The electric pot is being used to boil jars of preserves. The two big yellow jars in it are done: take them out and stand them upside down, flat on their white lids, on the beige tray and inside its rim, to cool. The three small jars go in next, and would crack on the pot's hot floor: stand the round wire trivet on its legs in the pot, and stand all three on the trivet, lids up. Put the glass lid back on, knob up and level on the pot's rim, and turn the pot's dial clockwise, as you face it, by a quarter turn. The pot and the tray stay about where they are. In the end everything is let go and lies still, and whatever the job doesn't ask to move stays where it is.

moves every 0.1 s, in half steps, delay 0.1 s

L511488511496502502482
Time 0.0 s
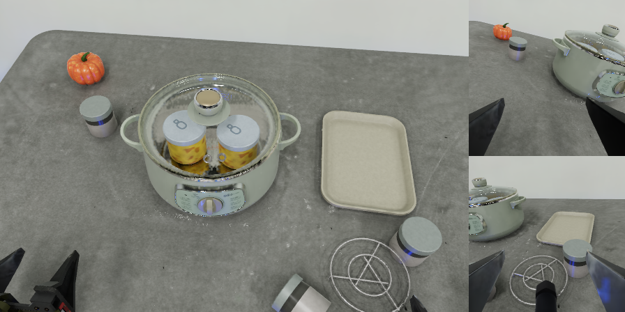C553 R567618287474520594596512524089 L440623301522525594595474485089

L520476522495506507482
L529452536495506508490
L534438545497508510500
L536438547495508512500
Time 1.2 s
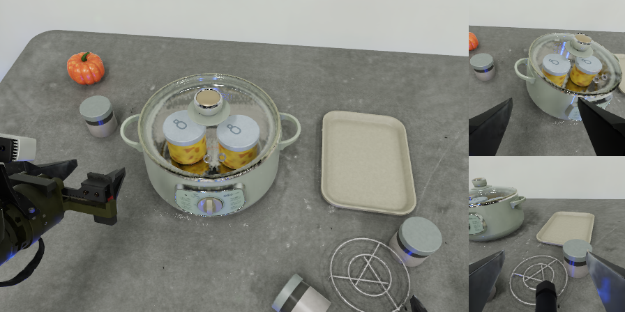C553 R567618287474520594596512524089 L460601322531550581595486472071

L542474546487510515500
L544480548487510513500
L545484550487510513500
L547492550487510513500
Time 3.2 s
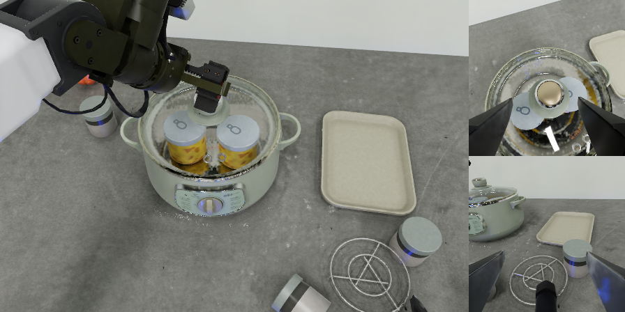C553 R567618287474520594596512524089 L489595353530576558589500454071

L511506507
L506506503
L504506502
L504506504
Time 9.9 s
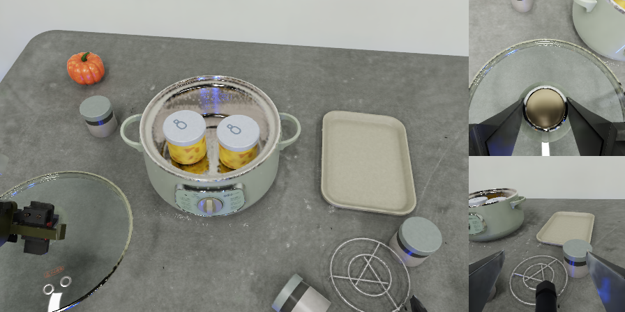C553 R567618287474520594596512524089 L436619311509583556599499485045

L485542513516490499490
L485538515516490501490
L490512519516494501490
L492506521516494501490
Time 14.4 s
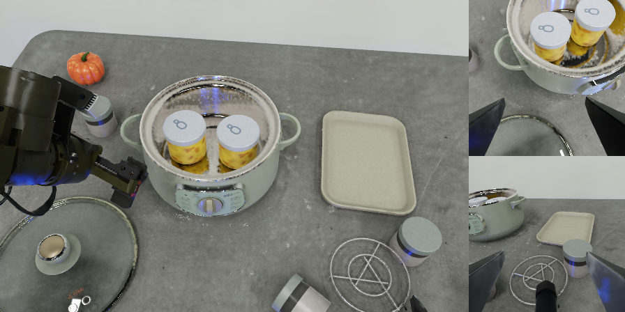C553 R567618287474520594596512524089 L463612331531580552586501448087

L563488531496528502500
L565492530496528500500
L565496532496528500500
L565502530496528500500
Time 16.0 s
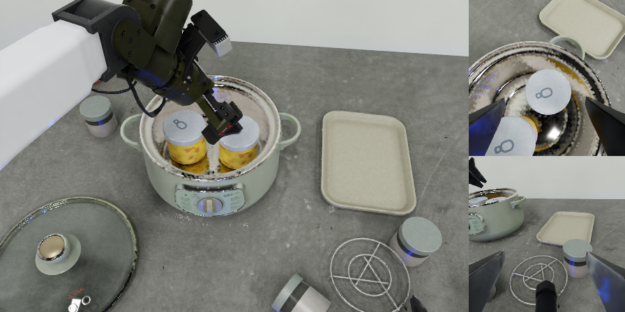C553 R567618287474520594596512524089 L499610354550581530551501414087

L516510501496508500500
L518510500494508501500
L518508500494508501500
L512510497496506500500
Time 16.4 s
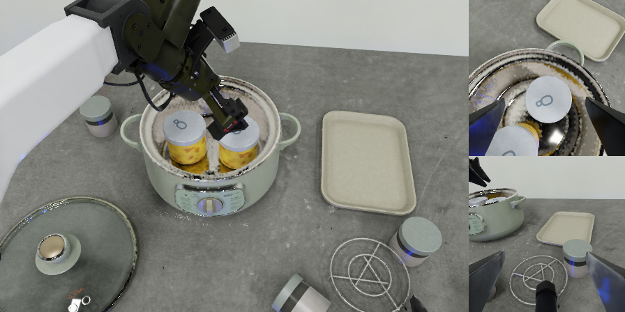C553 R567618287474520594596512524089 L502610355550582528547501412087

L505510493
L503510494
L506508495
L506504495
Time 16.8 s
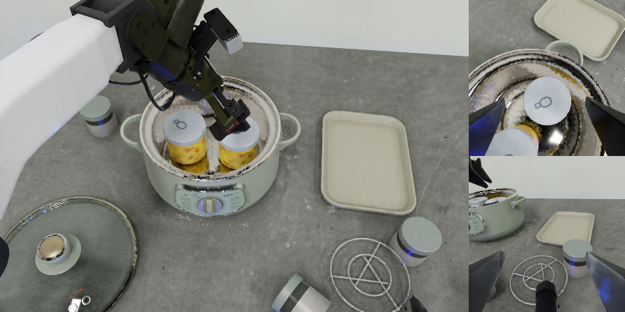C553 R567618287474520594596512524089 L502610355550582527546501411087

L504504496
L502504498
L500504498
L500504500
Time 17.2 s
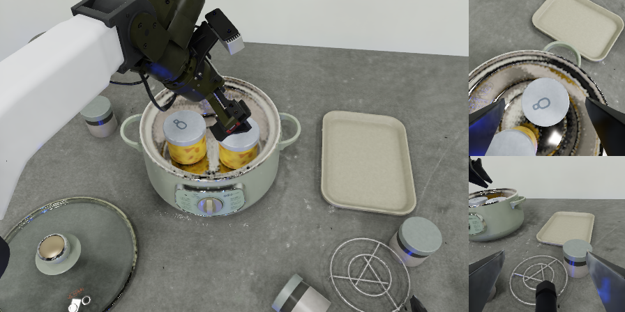C553 R567618287474520594596512524089 L503610355551582526545500411087

hold
hold
hold
hold
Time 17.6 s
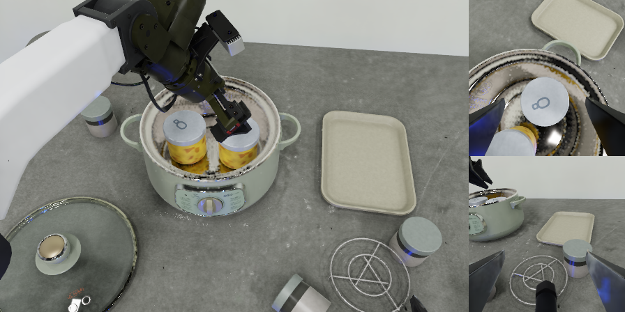C553 R567618287474520594596512524089 L503611355551582526545500411087

L506514503
L513530507
L517548511
L517556511
L511548509
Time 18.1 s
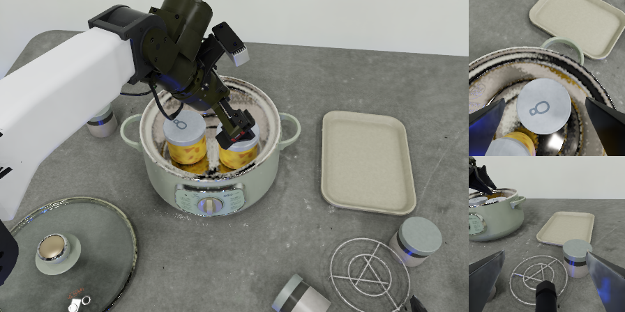C553 R567618287474520594596512524089 L505616355551582525545500410087

L505540508
L501530506
L501524506
L501516506
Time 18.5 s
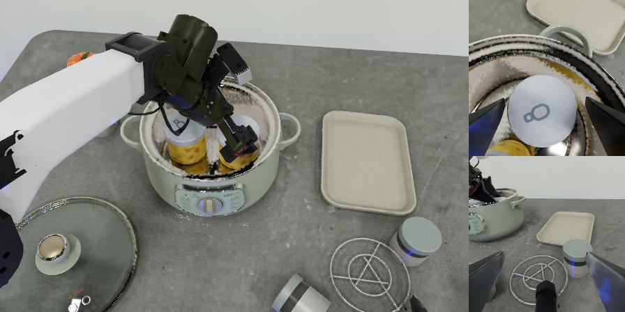C553 R567618287474520594596512524089 L506625356551582525544499410087

L501514506
L498510504
L498506504
L498502504500498502460
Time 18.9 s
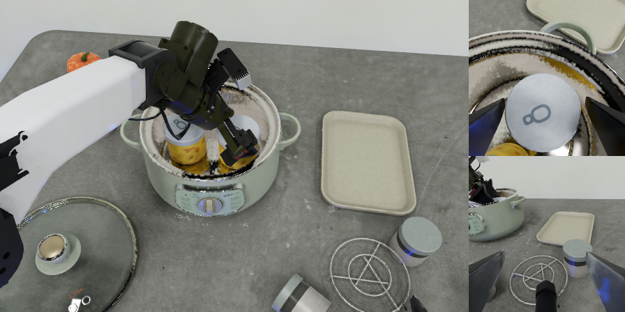C553 R567618287474520594596512524089 L506627356551582525544500410087

L498502502500498502460
L498502500498498502460
L498502502500498502460
L498502500500498502460
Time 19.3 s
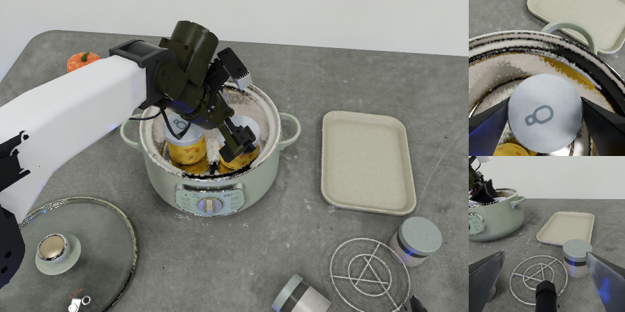C553 R567618287474520594596512524089 L506627356551582525545500410074

R495494512495496508500 L498476500
R490488523492492519500 L498448502
R485472533492490527500 L502424500
R479462540493488531500 L502416500
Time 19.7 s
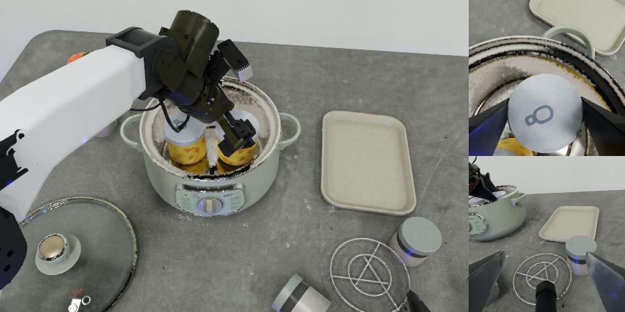C553 R566619290470524592595520525089 L506622357550583526545500411074

R485468531496490524500 L500444496
R485468531494488527500 L501458492497500488490
R481470538489486533500 L505458493496500478490
R478464544487484537500 L517448490499498464490
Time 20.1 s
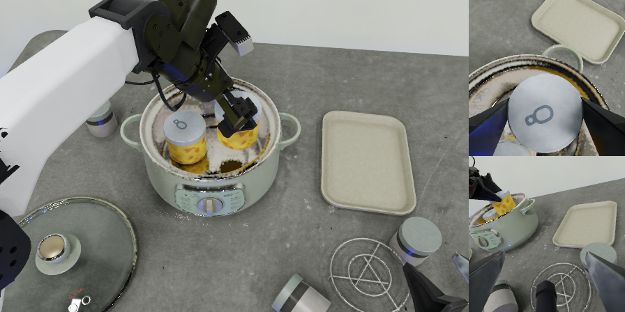C553 R563614297460525588588539529089 L506612356552582525546498411074

R478464544487484539500 L523444490502498454490
R478466546485484539500 L529448491502498450490
R478466544485486539500 L531450491504498449490
R478466544485486539500 L535448487503498447490
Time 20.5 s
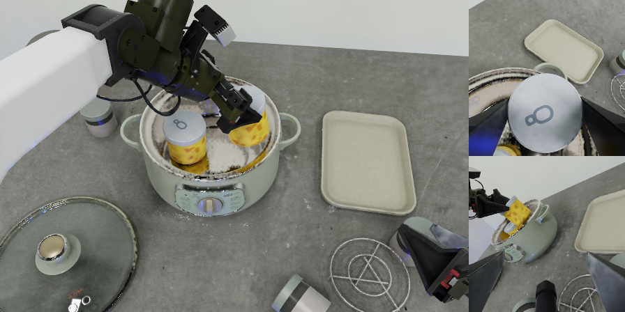C553 R560609306447522582572562530089 L508607354569568525547485413074

R478468544485484539500 L533444489503498447490
R478468544483484540500 L531442489505498447490
R478466542483484538500 L531444487506498449490
R478468542483484538500 L531444485506498449490
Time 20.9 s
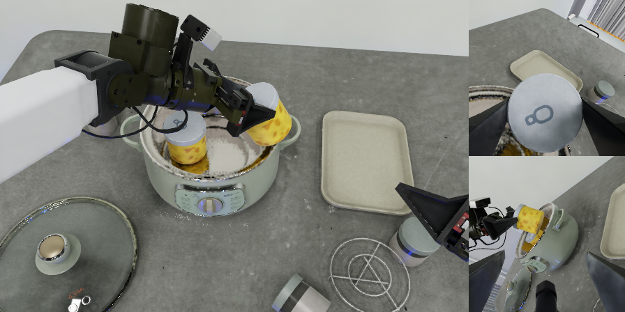C553 R556603315435516575552581527089 L513602351584546528544471415074

R478470542483484540500 L531442483505500447490
R478470542483484540500 L529440483505500447490
R478466542485484539500 L527440484506498449490
R478466542483484538500 L526440482506498449490
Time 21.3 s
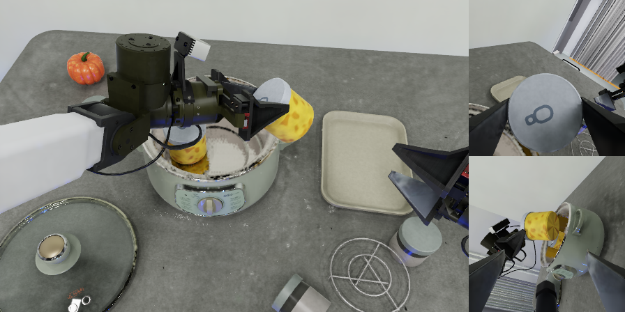C553 R553598324426507567528594520089 L518597348593520530536458417074

R480468542483484538500 L524444482506498449490
R481472538483484536500 L521450484504496453490
R483478532487486531500 L515452489504494459490
R486480525488488525500 L509456491505494467490
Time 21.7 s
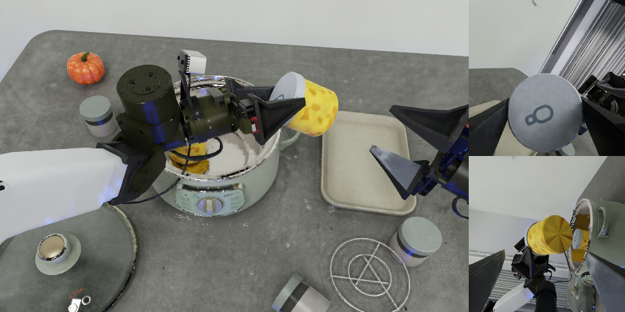C553 R550593332420496560504599512089 L524591344595494532524449417074

R491490515493492515500 L504468496506496479490
R493494511495494512500 L502474496504496482490
R491496513493494513500 L502478496504498482490
R491494515493494513500 L503478494504498482490
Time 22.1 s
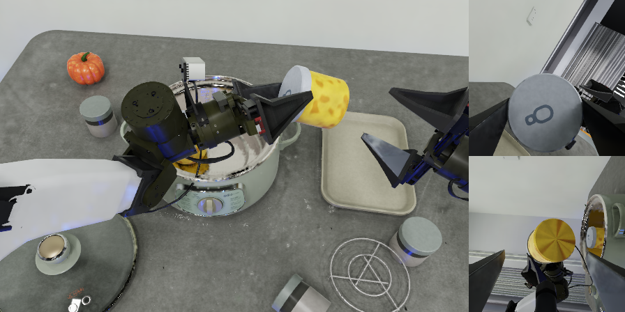C553 R548590335419489557492599507089 L525588343592481533519447417074

R493494513495494510500 L501478494503496484490
R495496512495496510500 L502476496503496484490
R493498513495496510500 L502478496503496486490
R495498510495496508500 L500480496505498488490
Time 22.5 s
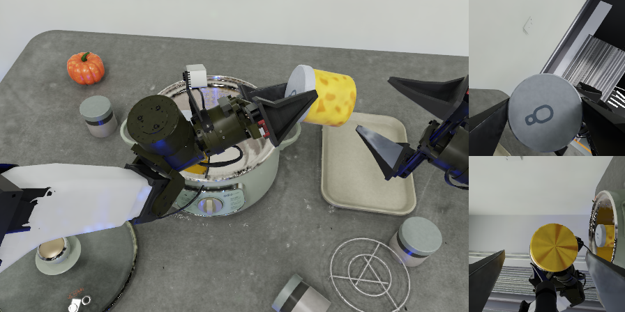C553 R547589338418485555485599504089 L527586342590474534515445418074

R497500508496498504500 L498480498505498490490
R499504506 L496484500503498494490
R500506504 L496484500504498496490
R500508504 L498486500504498496490
